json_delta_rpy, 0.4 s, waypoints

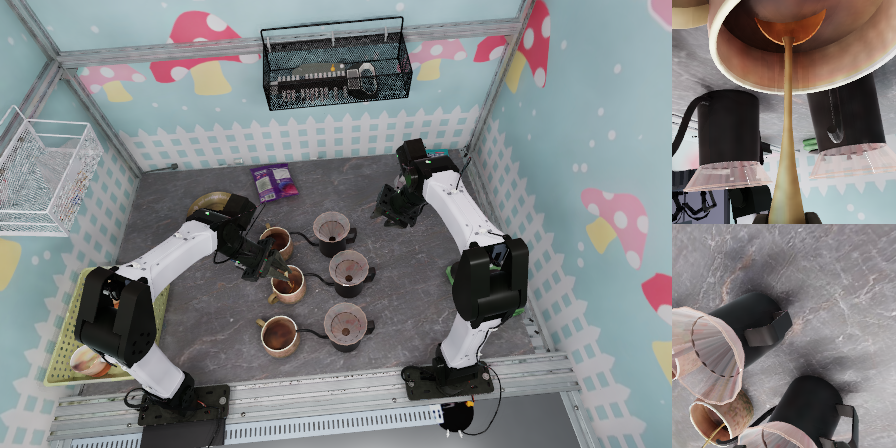R 361 -189 180, 18 41 -89, -36 -82 -45, 39. L 250 57 138, -20 -68 -71, 92 -38 10, 16. Camera -137 -48 933, 55 -3 -84, -8 -100 -2

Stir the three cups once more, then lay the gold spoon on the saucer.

{"right": {"position": {"x": 0.0, "y": 0.1, "z": 1.0}, "rotation": {"roll": -0.3, "pitch": 0.1, "yaw": 0.0}}, "left": {"position": {"x": 18.6, "y": 2.5, "z": 3.1}, "rotation": {"roll": 1.6, "pitch": 0.1, "yaw": -0.3}, "grip": 0.00}}
